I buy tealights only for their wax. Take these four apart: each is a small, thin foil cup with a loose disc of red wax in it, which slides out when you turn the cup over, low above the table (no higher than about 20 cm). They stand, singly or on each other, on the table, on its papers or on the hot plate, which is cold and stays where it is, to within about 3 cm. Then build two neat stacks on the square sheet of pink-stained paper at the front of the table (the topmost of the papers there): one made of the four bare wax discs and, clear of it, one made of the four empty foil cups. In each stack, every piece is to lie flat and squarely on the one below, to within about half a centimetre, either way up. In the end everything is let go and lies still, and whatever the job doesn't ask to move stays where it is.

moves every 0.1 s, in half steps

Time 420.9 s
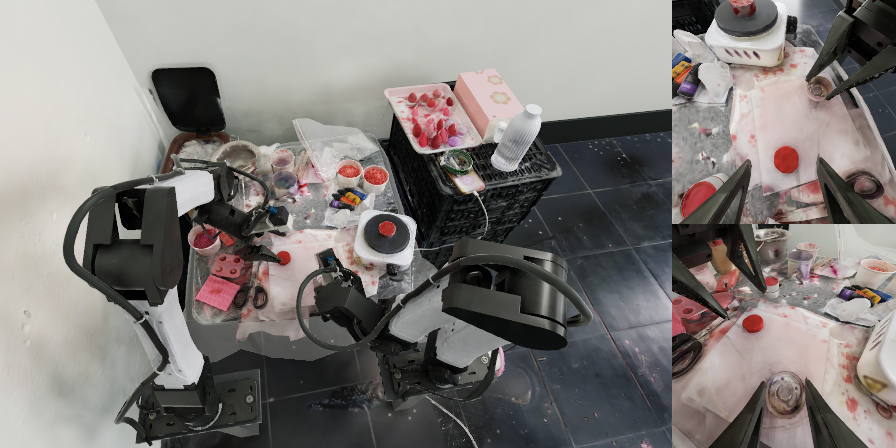C557 R492687337459551576588499548037 L470680351569572491491496400063

hold
R495508494 L493512501
R492514488500496500500 L484524501500496500500
R500524492497498497500 L495534494499498499500
R510530496496502493500 L506538489497502500500
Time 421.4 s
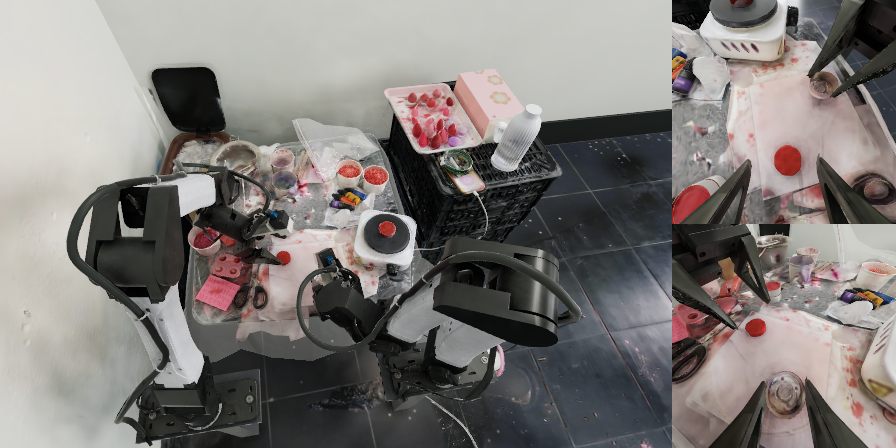C557 R491687337458549576588501548037 L469684351569572492491498400063

R511528498496502493500 L510534491
R507524496 L509530492
R507520496 L507522493
R509518495 L506518492
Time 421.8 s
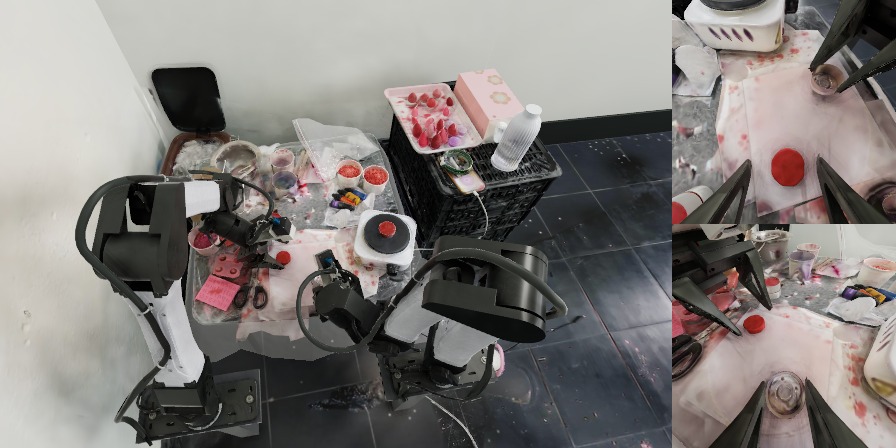C557 R491688337458550576588500548037 L470689351569572492490498401063

R509516495 L505510493
R507516496 L505504493
R507516496 L503502495
R504512496 L502502496
